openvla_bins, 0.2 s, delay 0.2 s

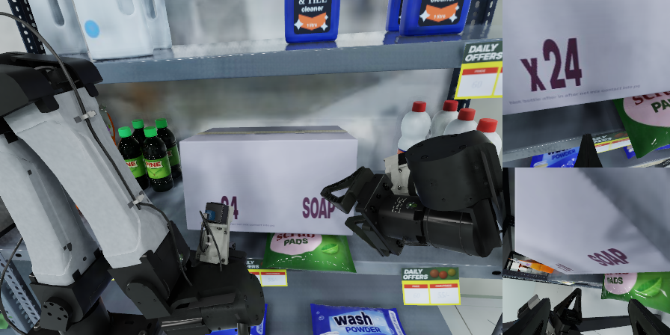R 144 65 460, -51 0 86, 63 68 37, 75. L -36 149 530, 28 -21 94, 96 9 -27, 0. Camera 419, -6 -90 -44

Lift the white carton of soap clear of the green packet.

112 139 125 129 129 150 207 125 131 133 133 126 124 0
